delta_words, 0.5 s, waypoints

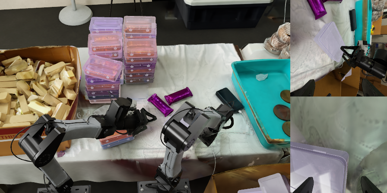R 242 1098 687, -17 91 37, 74 37 -56, 72. L 23 986 672, 79 51 35, 53 -85 5, 71. Camera 1138, 0 77 64, 100 -1 0

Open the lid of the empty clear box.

R right 33 down 13 near 16 tipnear 5 tipright 4 L right 65 down 30 near 8 tipnear 2 ccw 1 tipright 10 close 1
